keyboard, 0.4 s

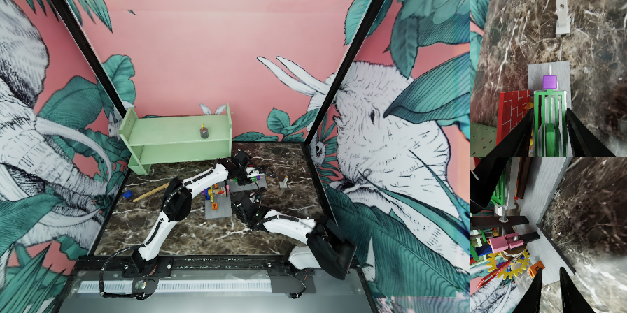R 20 824 355, -36 75 56, 53 66 -54, 22. L 96 804 506, 49 83 28, 12 25 -96, 47. Camera 891, 2 77 63, 100 -2 0

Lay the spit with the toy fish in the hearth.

R> x1 L> x47
